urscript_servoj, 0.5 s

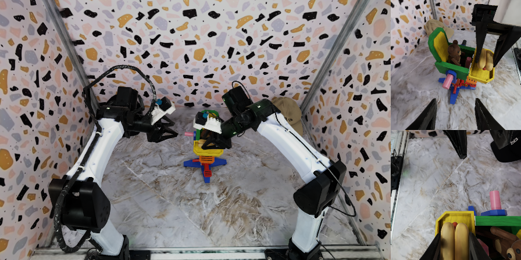R joints 33 109 116 -69 -35 -46, 317 13 267, 3 68 -73, 100 -5 -1, 32. L joints -6 95 94 -57 54 50, 358 129 294, 22 -85 -48, -96 -27 3, 47. Camera -139 70 867, 65 -3 -76, -2 -100 3
servoj([0.5751, 1.9035, 2.0168, -1.2090, -0.6080, -0.7959]) # right
rq_move(167) # right
servoj([-0.1025, 1.6578, 1.6367, -1.0030, 0.9484, 0.8781]) # left
rq_move(124) # left

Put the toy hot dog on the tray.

servoj([0.5746, 1.8714, 1.9491, -1.1529, -0.6037, -0.7975]) # right
rq_move(197) # right
rq_move(123) # left
